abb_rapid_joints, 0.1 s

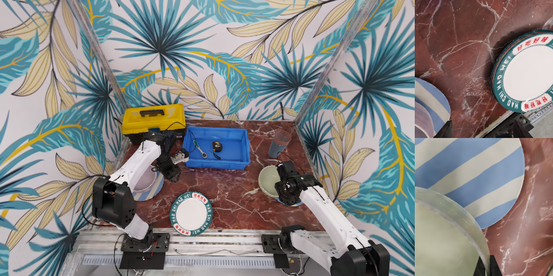R joints 11 59 43 -65 13 83, 180 -311 99, 18 -20 -96, -95 -30 -12, 5. L joints -16 92 79 -82 11 28, 242 202 147, -14 -16 -98, -67 -71 21, 56. Camera -105 49 886, 62 -1 -79, 1 -100 1
T_ROB_R: MoveAbsJ [10.7,59.2,43.3,-64.7,13.3,82.5], vmax, fine, tool0;
T_ROB_R: g_MoveTo 5.2;
T_ROB_L: MoveAbsJ [-16.2,91.7,78.8,-81.9,10.8,27.6], vmax, fine, tool0;
T_ROB_L: g_MoveTo 55.7;

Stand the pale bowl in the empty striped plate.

T_ROB_R: MoveAbsJ [0.7,61.0,46.2,-65.3,8.8,68.3], vmax, fine, tool0;
T_ROB_R: g_MoveTo 0.0;
T_ROB_L: g_MoveTo 56.4;
